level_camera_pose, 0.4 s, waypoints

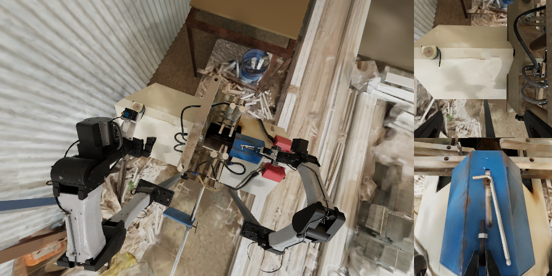R 308 821 24, -63 74 21, 31 0 95, 10. L -245 531 79, 16 88 45, 95 0 -32, 95. Camera 834, 0 99 13, 100 0 0
R577705256437574521531500595010 L439633270516588545595500468095

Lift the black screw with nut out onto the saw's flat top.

R577705256437575520531501595021
